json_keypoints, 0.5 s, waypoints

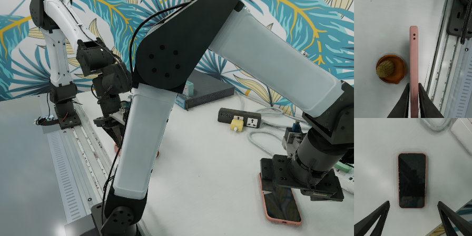R 334 -438 62, 24 25 -94, 72 -69 0, 93. L 97 -71 60, 5 -37 -93, -98 -20 2, 17. Camera -59 -598 432, 48 74 -48, 84 -54 0
{"right": {"points": [305.1, -467.5, 174.4, 293.0, -398.8, 61.6, 374.9, -477.0, 62.0]}, "left": {"points": [90.9, -26.5, 170.8, 79.4, -74.8, 60.0, 115.4, -67.3, 59.1]}}

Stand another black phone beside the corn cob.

{"right": {"points": [303.5, -464.1, 142.9, 291.5, -395.3, 30.1, 373.2, -473.4, 30.4]}, "left": {"points": [92.1, -27.9, 168.5, 71.4, -77.6, 57.4, 127.8, -65.8, 56.5]}}
